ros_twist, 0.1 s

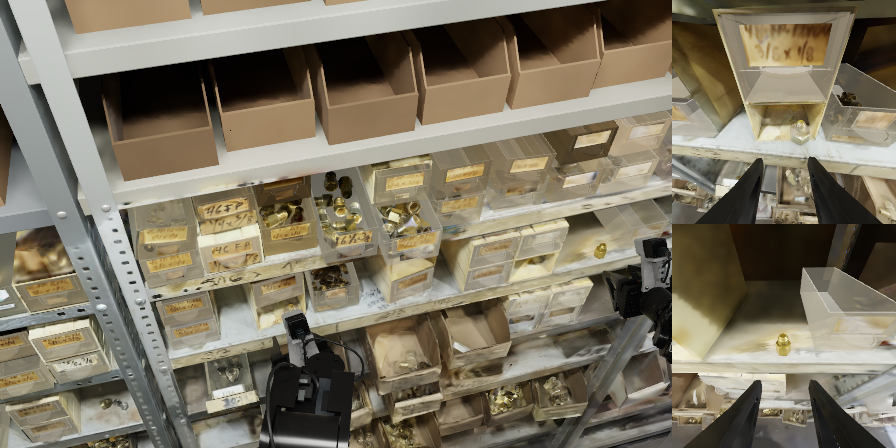R 407 -451 22, 94 0 -34, 0 -100 0, 50. L 421 177 25, 97 11 -22, 11 -99 1, 48. Camera -183 255 979, 65 -17 -74, -25 -97 0

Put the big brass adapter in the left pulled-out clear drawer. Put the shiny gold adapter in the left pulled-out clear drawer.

right_twist: {linear: {x: 0.026, y: 0.003, z: -0.001}, angular: {x: 0.00, y: 0.00, z: 0.00}}
right_gripper: {position: 0.050}
left_twist: {linear: {x: 0.003, y: 0.007, z: 0.014}, angular: {x: 0.00, y: -0.06, z: 0.05}}
left_gripper: {position: 0.046}
